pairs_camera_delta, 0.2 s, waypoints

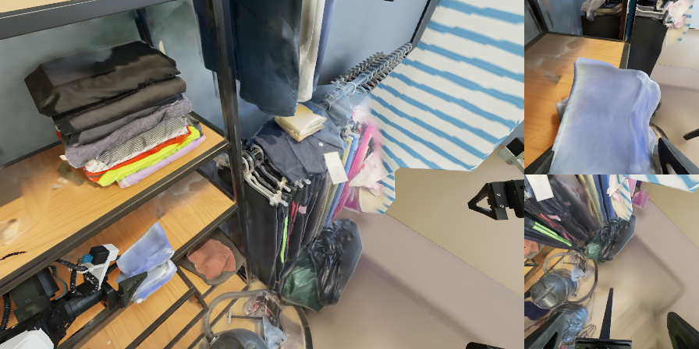R 484 61 496, -3 24 97, 100 -2 4, 94. L -335 239 620, 51 -27 82, 84 38 -40, 82. Camera 727, 0 -66 -75

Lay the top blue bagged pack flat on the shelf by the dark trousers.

R: position x=+0 y=+0 z=+0 | L: position x=-3 y=-12 z=+0 rotation rx=+1.5 ry=-2.1 rz=+0.0 grip=-41
